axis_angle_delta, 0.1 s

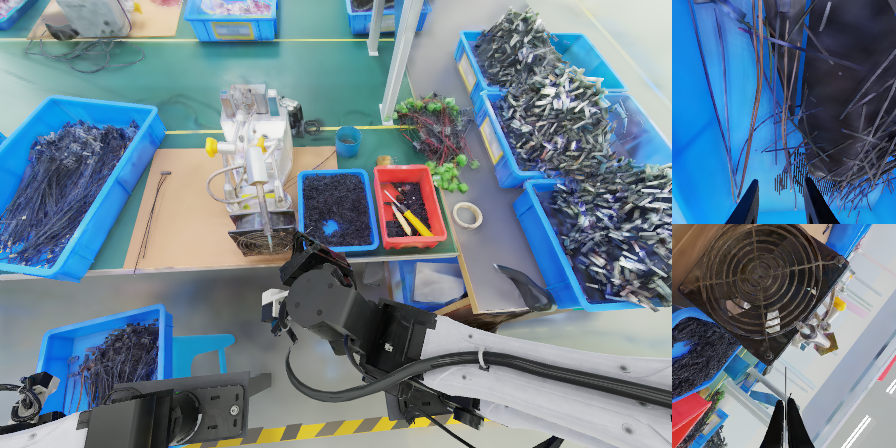R 244 19 149, 87 35 -35, 7 62 78, 1. L -25 568 -190, 0 -5 -100, 21 -98 5, 30. Camera 59 -7 565, 45 -8 -89, -9 -100 4

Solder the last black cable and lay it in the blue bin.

right position: 0.0 0.0 0.0; gripper: 0.0
left position: 1.7 -1.4 7.3; rotation: 0.74 -0.54 -0.41 3.3; gripper: 3.1
